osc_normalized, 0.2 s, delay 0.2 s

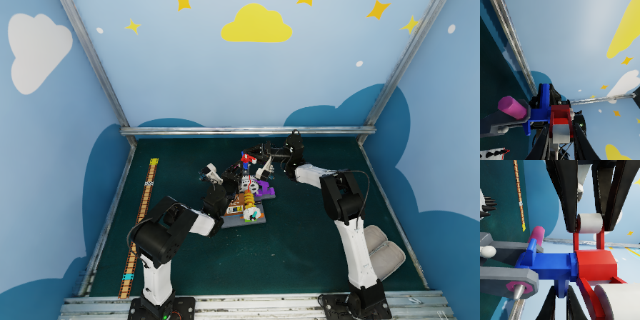R 503 30 186, 7 100 3, -8 -2 100, 12. L 429 57 202, 91 -40 10, -11 0 99, 23. Camera -112 78 906, 63 -3 -78, -2 -100 2

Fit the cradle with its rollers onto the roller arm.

[0.000, 0.000, 0.000, -0.007, -0.001, -0.001, 1.00, 0.017, 0.026, 0.002, -0.002, -0.003, -0.021, 0.57]
